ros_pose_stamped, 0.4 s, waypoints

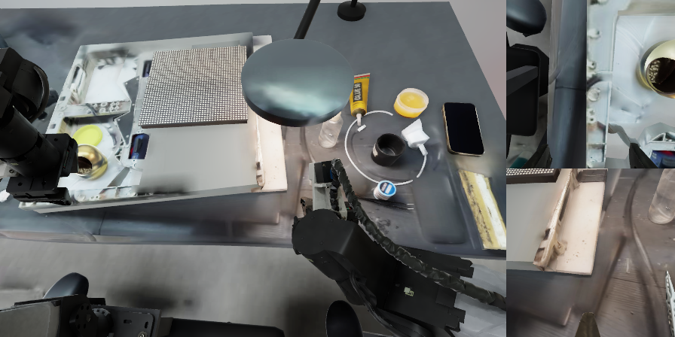R 230 -49 92, 76 30 -58, 26 -95 -15, 0. L 228 377 131, 0 16 -99, 98 18 2, 62. Camera 50 9 549, 47 8 -88, 7 -100 -5
right_pose: {position: {x: 0.2300, y: -0.0491, z: 0.0924}, orientation: {x: -0.886, y: -0.086, z: -0.439, w: 0.125}}
right_gripper: {position: 0.0000}
left_pose: {position: {x: 0.2279, y: 0.3771, z: 0.1309}, orientation: {x: -0.640, y: -0.765, z: -0.059, w: 0.052}}
left_gripper: {position: 0.0616}

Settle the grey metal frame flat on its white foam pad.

right_pose: {position: {x: 0.2231, y: -0.0635, z: 0.0931}, orientation: {x: -0.898, y: -0.083, z: -0.426, w: 0.070}}
left_pose: {position: {x: 0.2215, y: 0.3694, z: 0.1414}, orientation: {x: -0.650, y: -0.757, z: -0.049, w: 0.048}}
left_gripper: {position: 0.0627}
